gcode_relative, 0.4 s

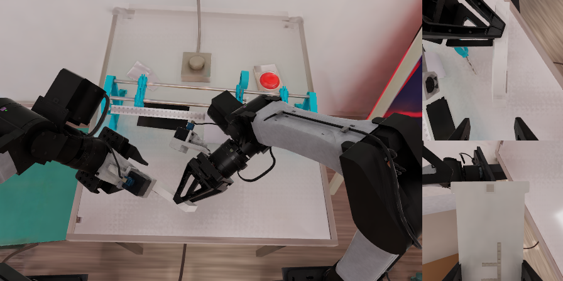R 168 1 114, -56 74 -38, 20 -32 -93, 54. L 210 93 146, 0 -55 -84, -81 50 -32, 44. Camera 11 -17 701, 43 -6 -90, -3 -100 5

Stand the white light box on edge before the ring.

T1 G91 G1 X-0.6 Y0.0 Z0.5 A0.1 B0.5 C-0.1 S43.8
T2 G91 G1 X-0.1 Y-8.7 Z-12.2 A-0.9 B0.5 C-0.6 S44.3
